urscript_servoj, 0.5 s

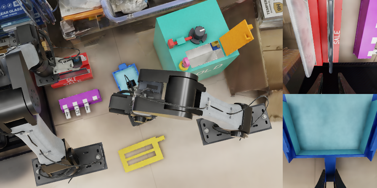R joints 67 133 47 -5 0 57, 108 0 16, 0 -2 -100, 18 -98 2, 14. L joints 3 115 52 -26 0 92, 300 267 110, 2 0 -100, -100 -2 -2, 27. Camera -8 36 1157, 16 -4 -99, -23 -97 0
servoj([1.1645, 2.3157, 0.8212, -0.0931, 0.0034, 0.9894]) # right
rq_move(217) # right
servoj([0.0537, 2.0094, 0.9090, -0.4559, 0.0028, 1.6087]) # left
rq_move(179) # left

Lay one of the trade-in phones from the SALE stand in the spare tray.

servoj([1.2319, 2.2755, 0.7521, -0.0485, -0.0047, 0.9382]) # right
rq_move(255) # right
rq_move(182) # left
